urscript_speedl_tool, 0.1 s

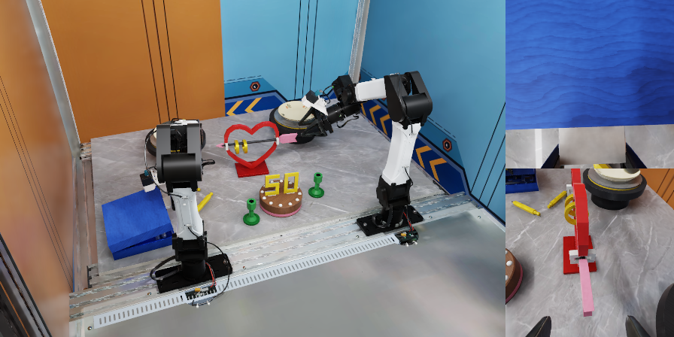R 171 767 1241, -87 49 -2, -6 -6 100, 60. L -233 839 949, -34 93 -10, -34 -2 94, 45. Camera 920, 0 60 80, 100 0 0

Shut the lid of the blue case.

speedl(in_tool([0.000, 0.000, 0.000, 0.00, 0.00, 0.00]), a=5) # right
rq_move(93) # right
speedl(in_tool([-0.015, -0.002, 0.029, -0.02, -0.02, -0.01]), a=5) # left
rq_move(145) # left
